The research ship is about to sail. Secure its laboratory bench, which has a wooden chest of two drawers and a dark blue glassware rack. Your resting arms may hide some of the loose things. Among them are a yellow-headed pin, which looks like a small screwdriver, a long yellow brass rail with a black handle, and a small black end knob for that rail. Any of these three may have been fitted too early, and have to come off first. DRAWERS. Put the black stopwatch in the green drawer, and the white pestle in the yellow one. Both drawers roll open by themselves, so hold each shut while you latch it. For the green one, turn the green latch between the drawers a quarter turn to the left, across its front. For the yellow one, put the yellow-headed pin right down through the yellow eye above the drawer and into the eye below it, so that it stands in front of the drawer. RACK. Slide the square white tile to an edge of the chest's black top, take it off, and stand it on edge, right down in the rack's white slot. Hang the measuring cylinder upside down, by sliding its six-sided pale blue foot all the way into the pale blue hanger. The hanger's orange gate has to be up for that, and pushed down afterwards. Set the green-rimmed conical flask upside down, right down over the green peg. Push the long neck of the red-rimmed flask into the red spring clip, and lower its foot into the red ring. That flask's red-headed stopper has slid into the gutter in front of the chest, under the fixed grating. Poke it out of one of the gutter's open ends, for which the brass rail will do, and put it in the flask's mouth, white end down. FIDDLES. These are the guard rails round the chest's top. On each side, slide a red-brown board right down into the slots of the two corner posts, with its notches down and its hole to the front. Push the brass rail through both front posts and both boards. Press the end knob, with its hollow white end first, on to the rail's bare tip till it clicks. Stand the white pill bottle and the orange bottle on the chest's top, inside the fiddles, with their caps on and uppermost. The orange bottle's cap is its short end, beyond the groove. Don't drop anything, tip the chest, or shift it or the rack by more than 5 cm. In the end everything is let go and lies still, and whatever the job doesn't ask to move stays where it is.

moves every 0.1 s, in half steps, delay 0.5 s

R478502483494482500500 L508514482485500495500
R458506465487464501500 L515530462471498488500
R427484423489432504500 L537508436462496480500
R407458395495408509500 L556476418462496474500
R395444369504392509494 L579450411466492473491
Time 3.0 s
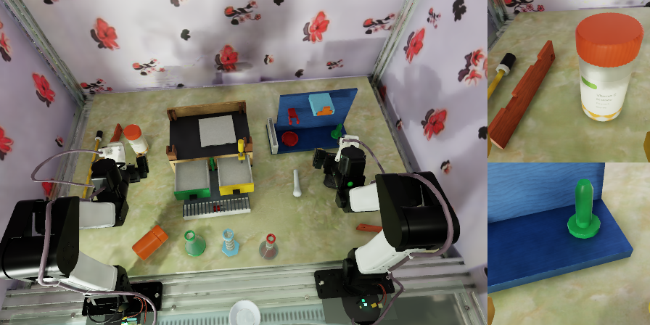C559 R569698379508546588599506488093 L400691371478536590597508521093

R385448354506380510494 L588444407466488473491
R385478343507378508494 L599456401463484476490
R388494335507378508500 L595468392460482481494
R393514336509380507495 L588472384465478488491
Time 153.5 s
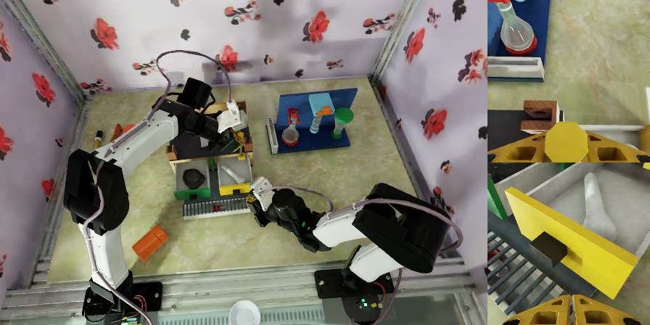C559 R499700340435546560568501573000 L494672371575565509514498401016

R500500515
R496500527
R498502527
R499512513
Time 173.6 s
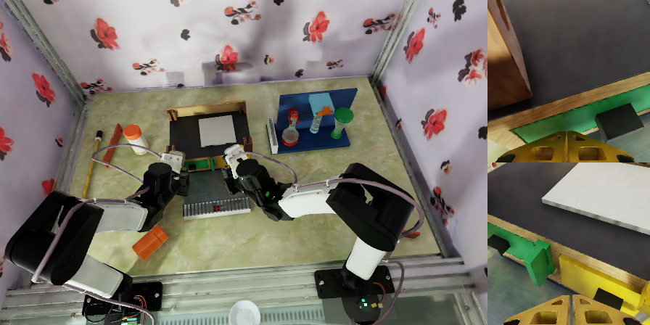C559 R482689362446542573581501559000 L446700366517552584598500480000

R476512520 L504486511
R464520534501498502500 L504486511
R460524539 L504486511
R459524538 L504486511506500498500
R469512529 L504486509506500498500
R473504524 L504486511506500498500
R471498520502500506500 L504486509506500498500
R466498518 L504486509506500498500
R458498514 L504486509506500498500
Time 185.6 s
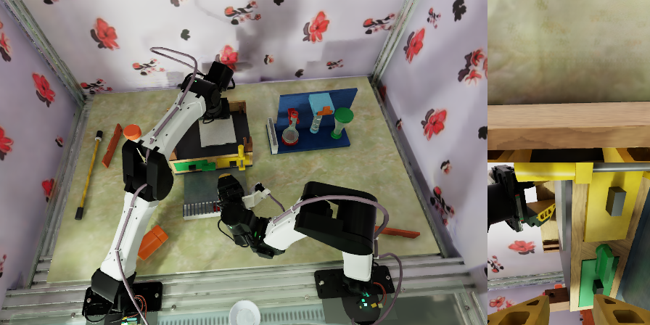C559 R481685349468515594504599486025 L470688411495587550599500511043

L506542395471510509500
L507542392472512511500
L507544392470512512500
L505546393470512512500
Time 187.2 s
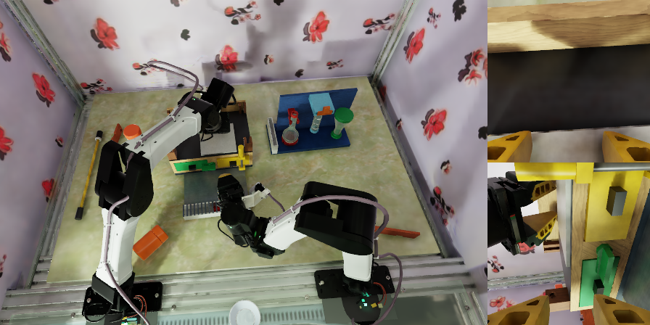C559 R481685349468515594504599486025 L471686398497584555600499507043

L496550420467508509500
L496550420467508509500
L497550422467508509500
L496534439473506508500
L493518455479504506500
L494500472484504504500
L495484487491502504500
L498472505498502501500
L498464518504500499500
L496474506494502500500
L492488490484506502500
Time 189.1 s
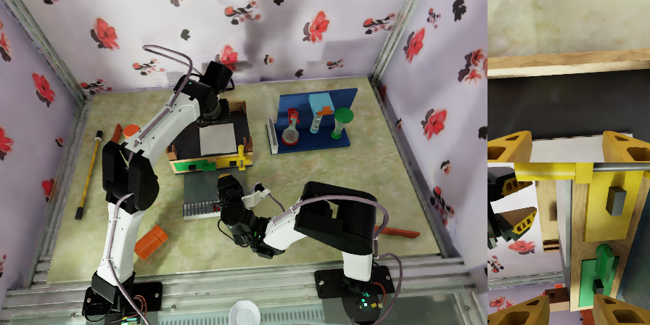C559 R481685349468515594504599486025 L472678402500586552600496506043

L499506477490506502500
L500506478490506502500
L501504480491506504500
L500504483493504503500
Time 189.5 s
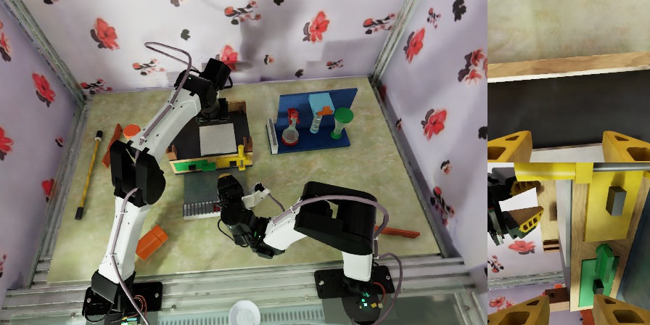C559 R481685349468515594504599486025 L471681403500589546600497505043

L502512493494504502500
L503526503494502502500
L506536509
L505544513494500502500
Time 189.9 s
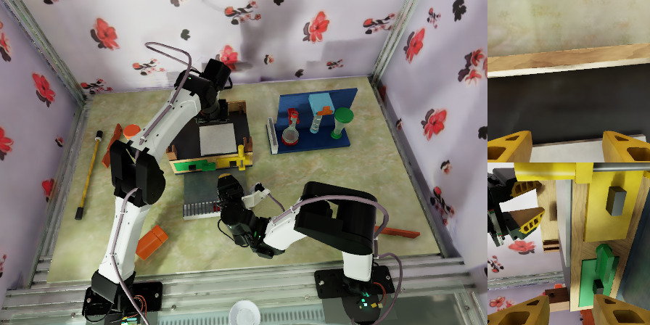C559 R481685349468515594504599486025 L470682402500590544600498504043

L502540506493500503500
L501532502493500503500
L497534493491500504500
L495538487489500504500
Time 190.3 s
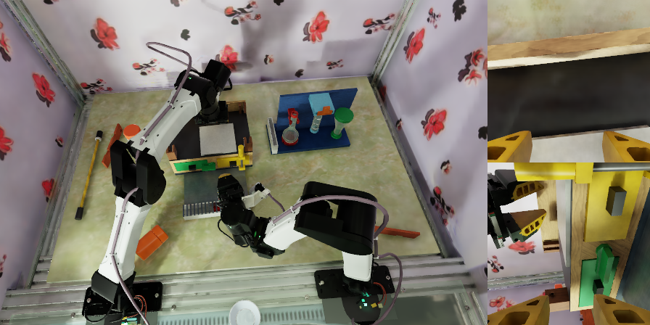C559 R481685349468515594504599486025 L470683401500591541600499503043

L496540474484500504500
L500544461481502505500
L500546451479502506500
L497548439474504506500
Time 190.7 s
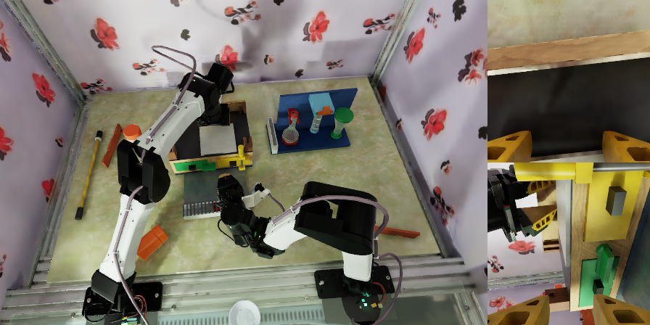C559 R481685349468515594504599486025 L471687402499592540600500502043

L496546424471502507500
L494544414467502509500
L496544407465502509500
L494544403465502509500
L495544405465504509500
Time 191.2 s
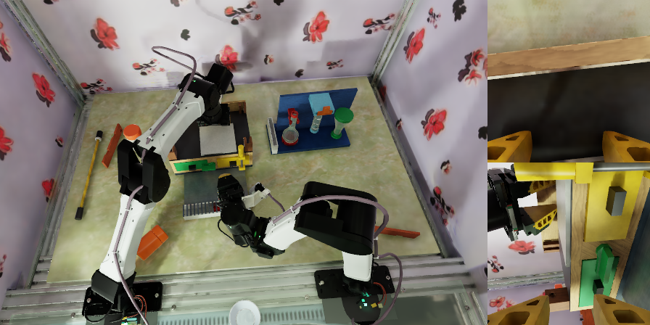C559 R481685349468515594504599486025 L471688403500591540600499503043

L495544412465504509500
L497546415465504509500
L498546413465504509500
L496546407465504509500
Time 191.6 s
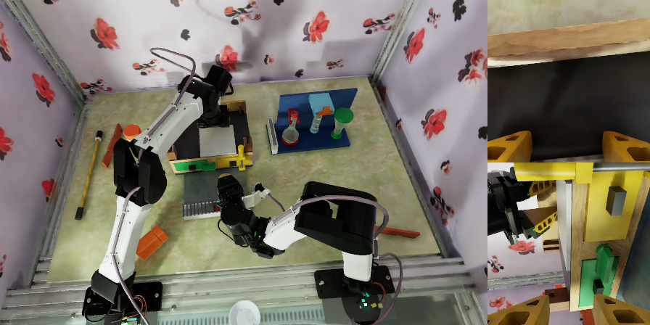C559 R481685349468515594504599486025 L471688400500592540600498503043

L497546405463504510500
L497546409463504510500
L496546418465504509500
L496546418465504509500
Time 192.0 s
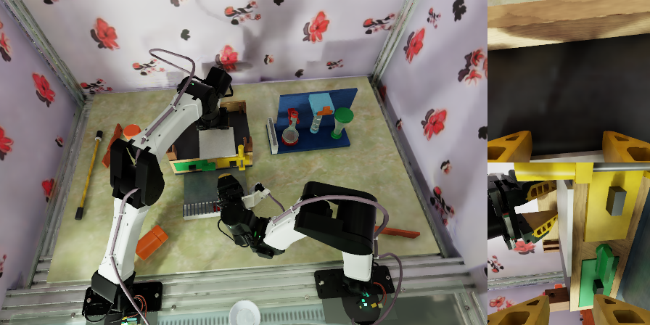C559 R481685349468515594504599486025 L471687398501592539600498503043

L496546420465504509500
L496546420465504509500
L496546420466504511500
L496546420466504511500
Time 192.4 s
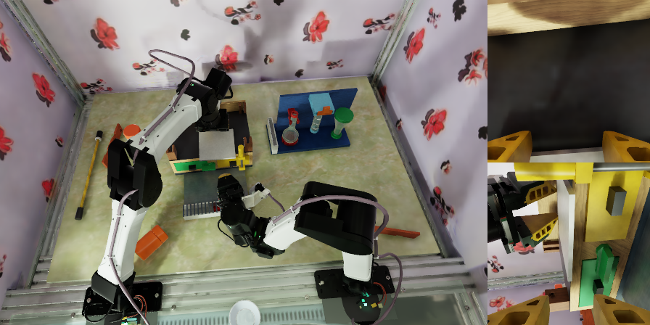C559 R481685349468515594504599486025 L471687396501593537600498503043

L496546420465504509500
L495544412463504510500
L495542405459504512500
L494542403459504510500
L493538400457504510500
L494536397455502511500
L492536398457502510500
L493532400457504510500
L492530404459502510500
L493530410461502509500
L493530421465500509500
L493530428469500508500
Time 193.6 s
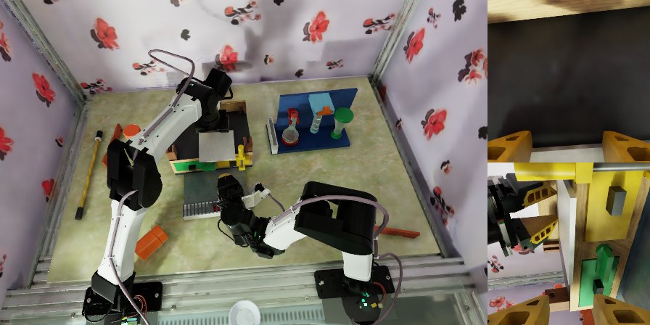C559 R481685349468515594504599486025 L471687394501594535600498503043

L493530434471500509500
L494530436473500508500
L494530436473500508500
L494530436473500508500
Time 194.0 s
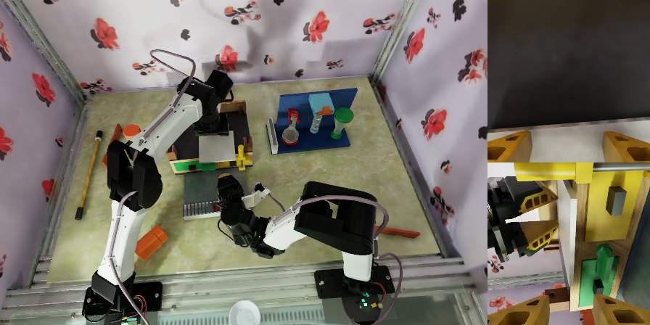C559 R481685349468515594504599486025 L471687390500596529600499502043

L494530436473500508500
R498500505500498500500 L493522443475500508500
R495500509500496500500 L490516448477500507500
R490502523500494500500 L491496465483500507500
R487502537500492500500 L492478484491500506500
R486502553 L488452496501500502500
R485502555501498502500 L483436505507500502500
R484498543 L460414496514494503500
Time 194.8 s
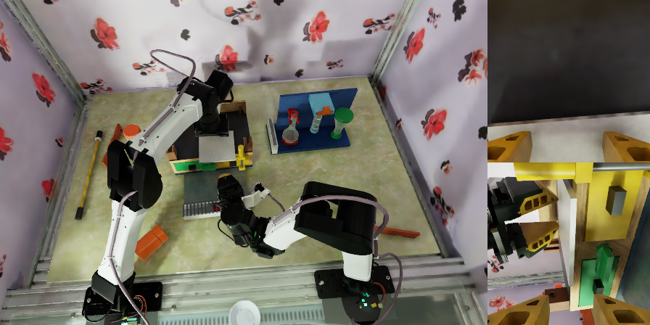C559 R480685349467515593504599485025 L471687389500596528600499502043

R489496532503500503500 L439392492519488505500
R495494519 L400374498535474506510
R498492512 L374346507553464509510
R501490508 L347360510568452510514
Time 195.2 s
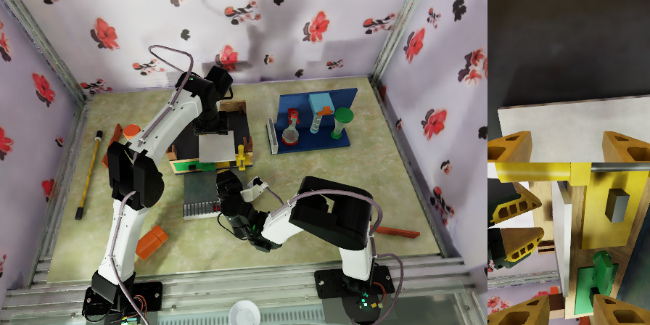C559 R479687355466517593505599484025 L471683388500597526600500501043

R501488508 L342382525579446510509
R501488508504502505500 L342440525579442510512
R501488508504502505500 L346474535578442508508
R500488506504502505500 L360514531572444508509
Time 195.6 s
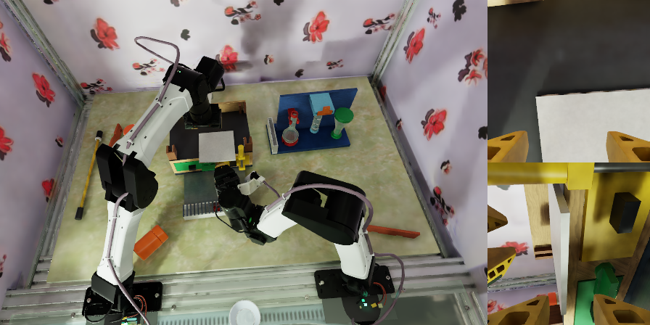C559 R477688359466517592506599484025 L463673387498595531600501505050

R501488504 L370526530571448506505
R501492502 L390540526565454507500
R500494500 L404546523559462507500
L423540533549470504500
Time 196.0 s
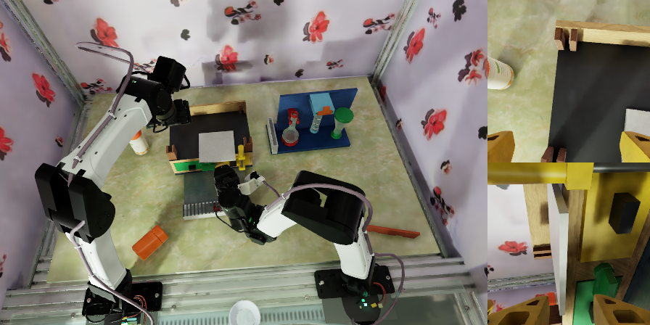C559 R477688359466517592506599484025 L439663384483584551596503526066

L432536540540476504500
L447532534524482506500
L458534525511486506500
L472514515509490507500
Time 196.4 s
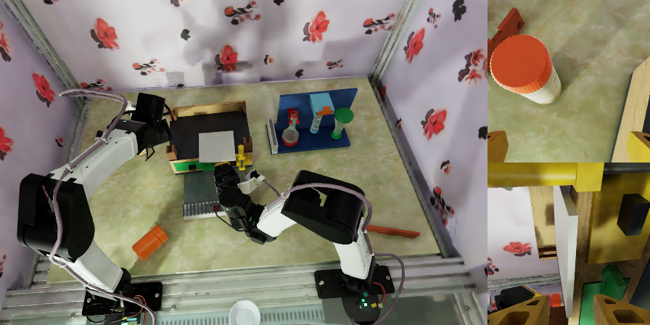C559 R477687360466515593504599486025 L420681382467574558589504545073

L480496508511492506500
L483486507511494506500
L484488504511494506500
L484488502509492505500
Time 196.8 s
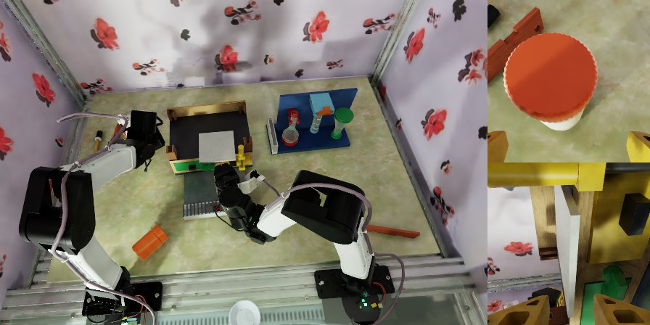C559 R477687360466515593504599486025 L411691386461568563584499554073

L484490502509492505500
L485492500509492505500
L489494500506494504500
L493494498
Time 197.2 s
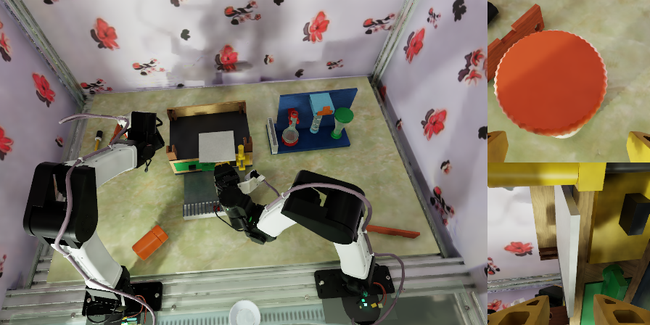C559 R477687360466515593504599486025 L410693387461567562584499554073

L496492501
L498494501
hold
hold
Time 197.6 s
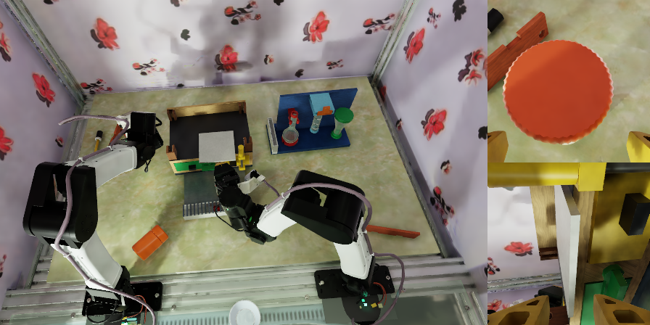C559 R477687360466515593504599486025 L408692387458565563583499556073

hold
hold
hold
hold
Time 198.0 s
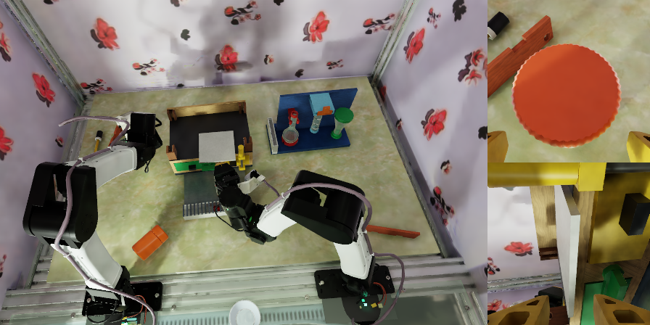C559 R477687360466515593504599486025 L408692387457564563582500557073

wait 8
R497502508500498500500
R491504514499496498500
R486506529
R484514541
R487524533498496494500
R489532528494496491500
R491534525494496491500
R492530523497498493500
R497530519497498493500
R501530513496498491500
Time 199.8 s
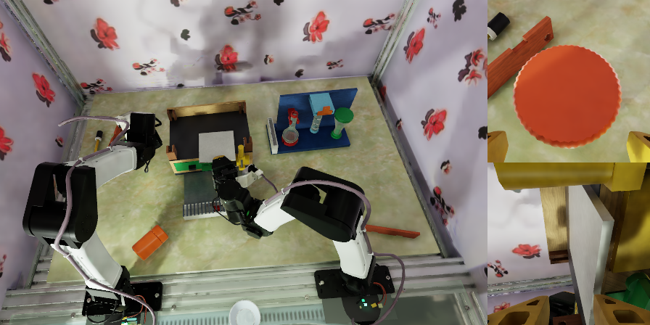C559 R475684364466512593500599487025 L408692387457564564582499557073

R502522510497498493500
R501516508497498493500
R498506507497498493491
R498498507497498493491
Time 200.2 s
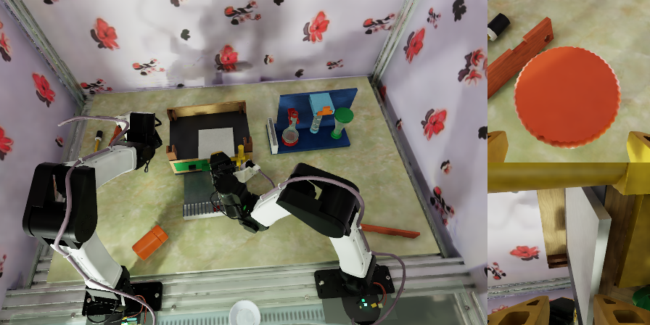C559 R474685368466513593501599487025 L408692387457564564582499557073

R498490507499498496492
R498480507
R500478504
R500478504
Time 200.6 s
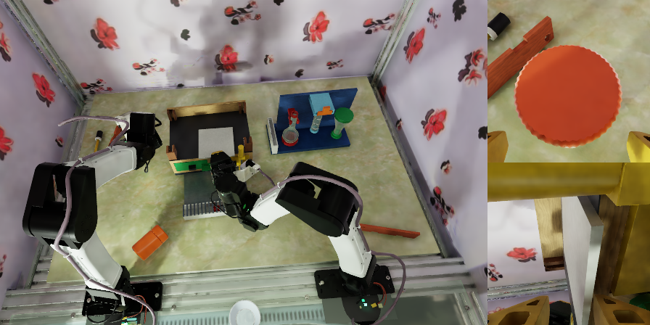C559 R474686369466514593502599486023 L408692387457564563582500557073

R500478504
R500476504
R500476504
R500476504
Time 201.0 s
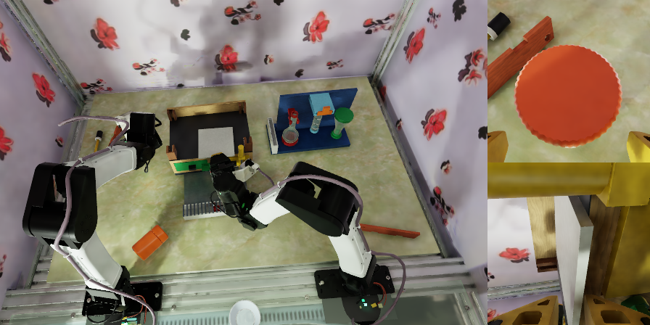C559 R474687369467516593505599484014 L408692387457564563582500557073

R500478504
R499480503
R499486503
R498492501
R498496501
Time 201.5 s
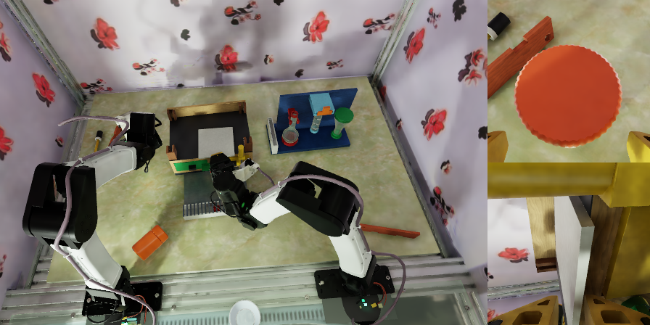C559 R474687369467517593506599484014 L408692387457564563582500557073

hold
hold
R500498500501500502486
R500498500501500502486
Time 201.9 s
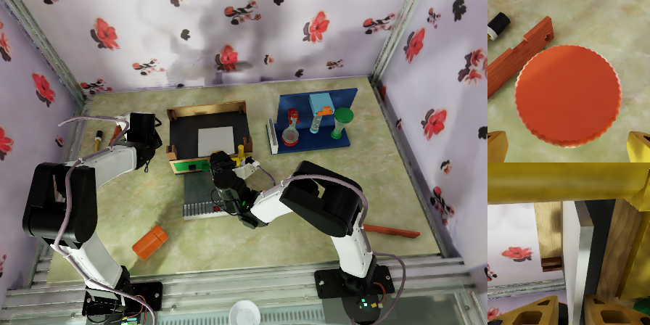C559 R474685370466516593505599485014 L408692387457564563582500557073

R500498500501500502495
hold
hold
hold
hold
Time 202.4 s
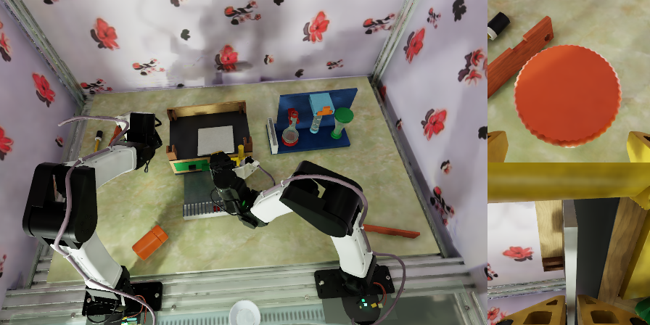C559 R474684370466516593505599485005 L408692387457564563582499557073

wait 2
R500500496
R501500491
R502500482
R502502473
R505502468
R509504462
R508504465
R509504468
R512506471501506502496
R515506473501506502496
R514506475498506501496
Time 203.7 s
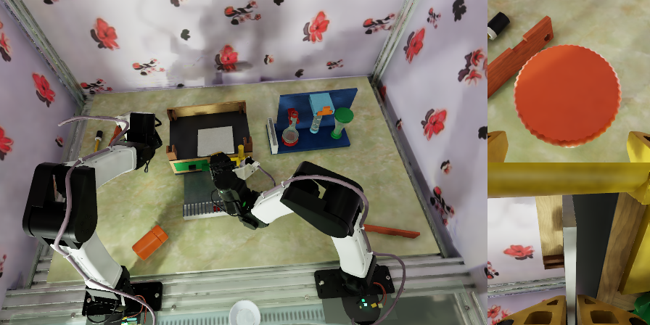C559 R473684368465515592505599485005 L408692387457564564582499557073

R513506478
R511506479
R512508482
R514510486
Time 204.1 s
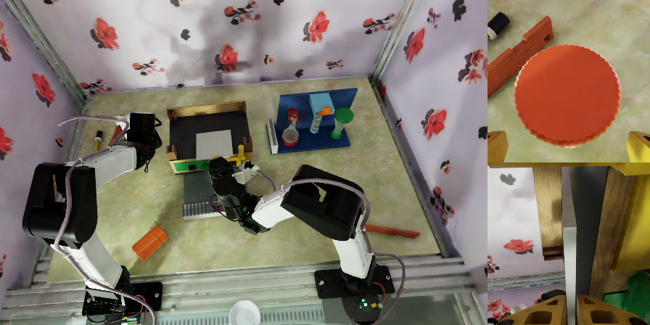C559 R473684364464515592505599486005 L408692387457564564582499557073

R515510488
R515510490
R513508490
R509508494
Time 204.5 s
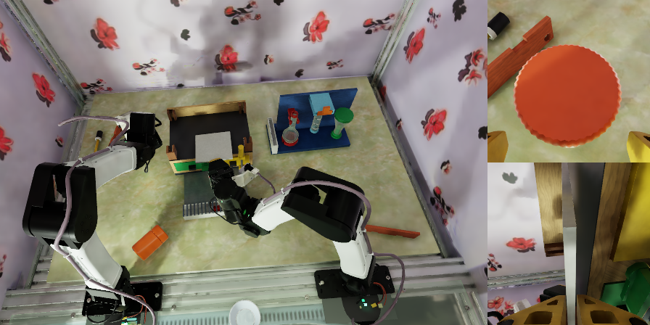C559 R473684363463514592504599486005 L408692387457564564582499557073

R506506498
R502506499
R502506499
R502506499
